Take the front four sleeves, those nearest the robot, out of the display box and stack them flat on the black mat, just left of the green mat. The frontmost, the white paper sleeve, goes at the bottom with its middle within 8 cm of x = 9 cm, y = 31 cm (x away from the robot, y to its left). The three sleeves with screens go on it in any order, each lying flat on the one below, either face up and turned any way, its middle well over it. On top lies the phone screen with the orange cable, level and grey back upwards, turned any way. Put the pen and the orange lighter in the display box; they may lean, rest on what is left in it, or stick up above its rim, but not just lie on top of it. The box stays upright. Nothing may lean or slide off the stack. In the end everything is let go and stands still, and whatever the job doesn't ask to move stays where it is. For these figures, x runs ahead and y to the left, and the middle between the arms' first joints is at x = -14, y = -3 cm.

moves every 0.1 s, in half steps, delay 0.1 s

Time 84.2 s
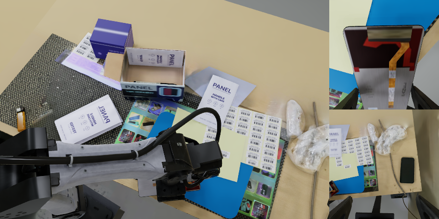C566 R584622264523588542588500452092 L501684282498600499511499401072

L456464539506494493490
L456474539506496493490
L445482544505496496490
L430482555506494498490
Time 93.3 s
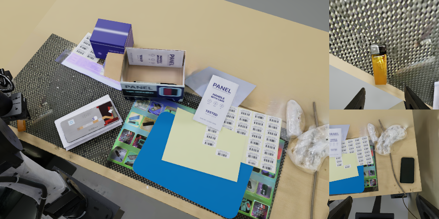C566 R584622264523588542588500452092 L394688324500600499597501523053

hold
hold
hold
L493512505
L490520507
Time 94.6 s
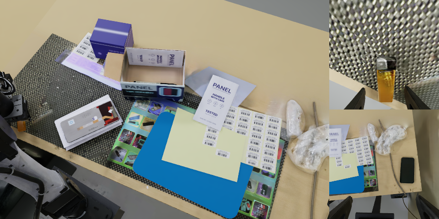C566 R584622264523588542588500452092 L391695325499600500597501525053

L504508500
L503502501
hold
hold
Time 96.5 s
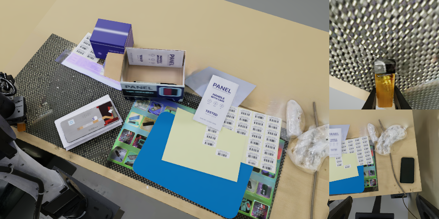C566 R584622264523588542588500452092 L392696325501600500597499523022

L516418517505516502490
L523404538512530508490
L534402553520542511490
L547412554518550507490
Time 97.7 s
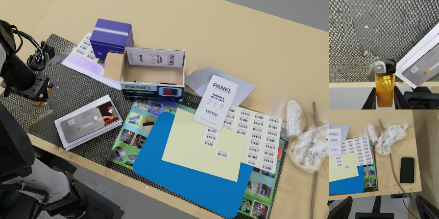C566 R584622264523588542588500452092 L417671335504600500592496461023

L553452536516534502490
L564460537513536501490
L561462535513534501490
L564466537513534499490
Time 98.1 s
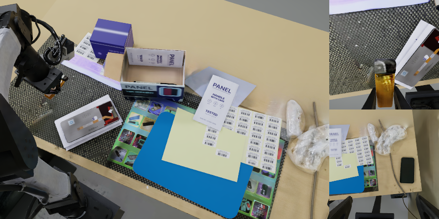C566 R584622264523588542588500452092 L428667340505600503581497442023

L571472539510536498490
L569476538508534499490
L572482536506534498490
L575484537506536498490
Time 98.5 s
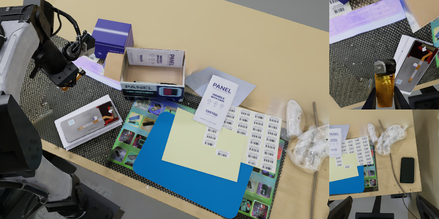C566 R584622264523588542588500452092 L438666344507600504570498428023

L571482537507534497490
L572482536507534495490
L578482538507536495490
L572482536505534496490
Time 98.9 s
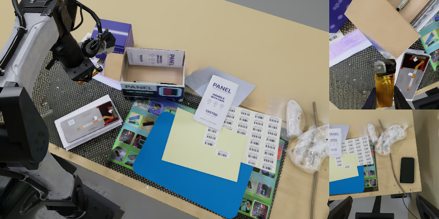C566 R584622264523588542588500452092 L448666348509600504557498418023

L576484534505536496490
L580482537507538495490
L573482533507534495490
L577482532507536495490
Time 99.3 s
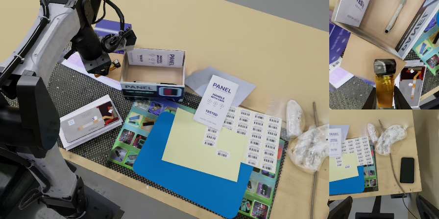C566 R584622264523588542588500452092 L461667354511599502539498408023

L581482535507538495490
L575484533507534495490
L579486531507536495490
L582484532505538496490
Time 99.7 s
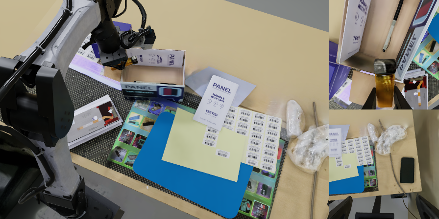C566 R584622264523588542588500452092 L472667359513599501522498403023

L576484530505536496490
L578498529507536495490
L579508531507538495490
L560504522505528496490
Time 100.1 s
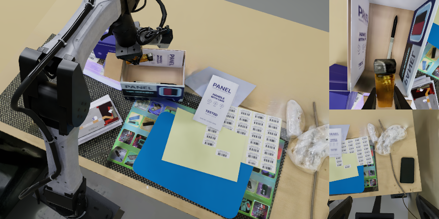C566 R584622264523588542588500452092 L483668364514599500504499400023

L542526512502520495490
L529544507503514497490
L524552505503510497490
L517566493497508499490
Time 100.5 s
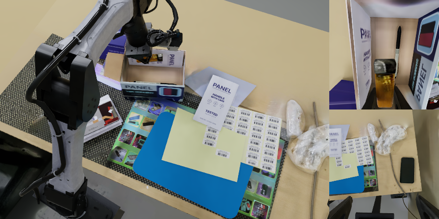C566 R584622264523588542588500452092 L487673366515599501497501400023

L515562489496506500490
L512554488496504500490
L513544490
L513536490
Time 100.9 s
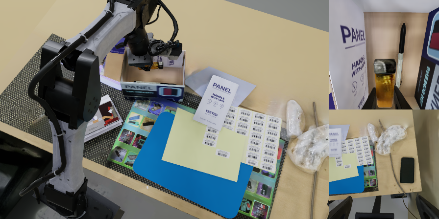C566 R584622264523588542588500452092 L487683366515599500495501400023

L514530492
L514526492
L512524493
L512522493
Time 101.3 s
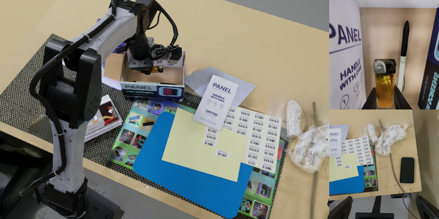C566 R584622264523588542588500452092 L487688366515599500495501400023

L512522493
L514522492
L514518492
L512512493
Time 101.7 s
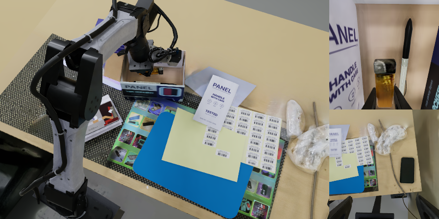C566 R584622264523588542588500452092 L487690366515599500495501400023

L513508494
L513506494
L513506494
L513506494
L513504494
L507502497
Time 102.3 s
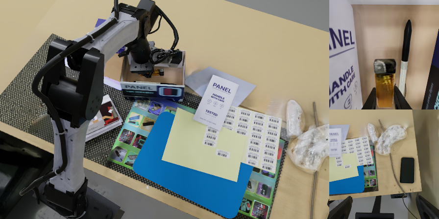C566 R584622264523588542588500452092 L489691365515599499494500400023

hold
hold
hold
L500500500500500500515
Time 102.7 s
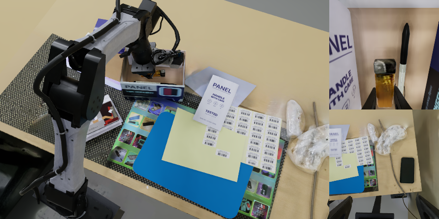C566 R584622264523588542588500452092 L489691365516599498494499400023

L500498500500500500515
L500500500500500500510
hold
hold
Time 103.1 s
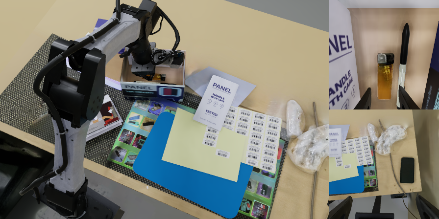C566 R584622264523588542588500452092 L489691365516599498494499400036

hold
L501486502
L501474502
L502440506
L506406513
L507380517509500496500
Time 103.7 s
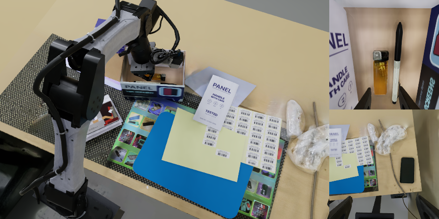C566 R584622264523588542588500452092 L488688363514599495494496400036

L505368515513500494500
L497366499520500491523
L492362486527500486523
L481362467532500484535
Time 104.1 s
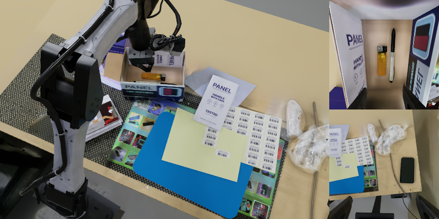C566 R584622264523588542588500452092 L489673364516599498494499400053

L472368447531500482525
L475402452524500485521
L479432468519500488510
L483464486510498493505
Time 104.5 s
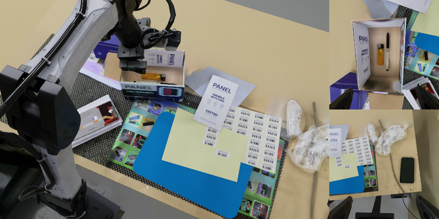C566 R584622264523588542588500452092 L487655356524597511493513401089

L485480491507498497500
L488480497506498498500
L488476497506498498500
L488474498507498497500
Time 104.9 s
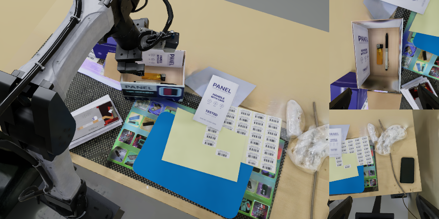C566 R584622264523588542588500452092 L486655355525596512493514401091

L488474498507498497500
L490476498506498498500
L495486498
L497496499
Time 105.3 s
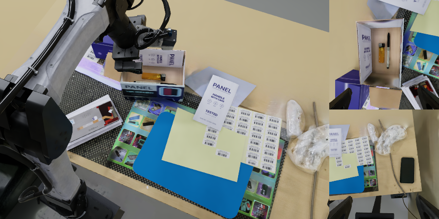C566 R584622264523588542588500452092 L485651355526595515494517402091

hold
hold
hold
hold
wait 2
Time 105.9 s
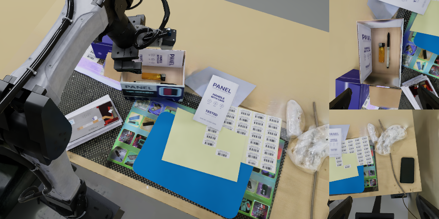C566 R584622264523588542588500452092 L485651355526596515494517402091

hold
hold
hold
hold
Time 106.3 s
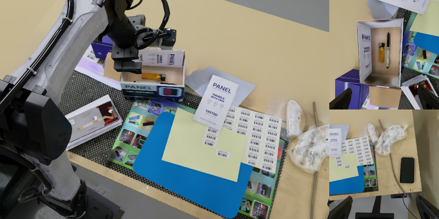C566 R584622264523588542588500452092 L485651355526596515494517402091

hold
hold
hold
hold
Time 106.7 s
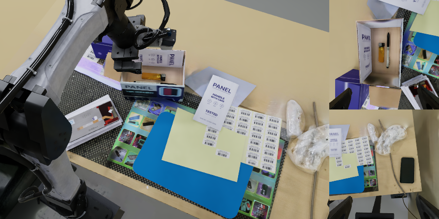C566 R584622264523588542588500452092 L485651355526596515494517402091

hold
hold
hold
hold
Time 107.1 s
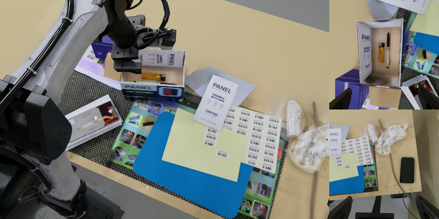C566 R584622264523588542588500452092 L485651355526596515494517402091

done
